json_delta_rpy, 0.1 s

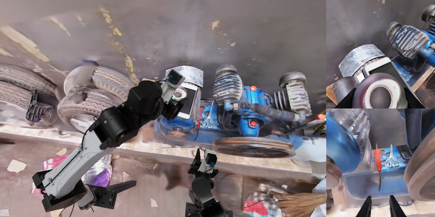R 263 -205 914, 92 1 -38, -4 -99 -14, 28. L 417 -80 1122, 70 -51 -51, -60 -80 -4, 67. Camera 178 -101 1580, 37 12 -92, 15 -99 -7

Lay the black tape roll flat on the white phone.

{"right": {"grip": 0.29}, "left": {"position": {"x": 0.7, "y": -3.0, "z": -0.8}, "grip": 0.47}}
